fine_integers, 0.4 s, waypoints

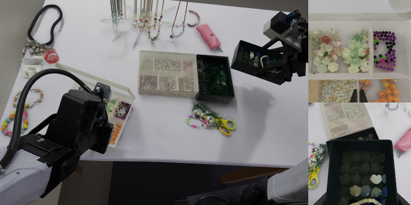R 334 -356 135, 31 56 -77, 87 -49 -1, 71. L 262 73 26, 48 -27 -83, -49 -87 0, 2. Camera 66 17 571, 40 -16 -90, -18 -98 9
33428,-35612,13460,-22968,-13434,-8271,7109,26207,7310,2603,27847,-7235,8390,177

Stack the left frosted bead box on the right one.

33430,-35604,13443,-22969,-13436,-8272,6042,27381,6637,5999,27489,-7120,9035,0
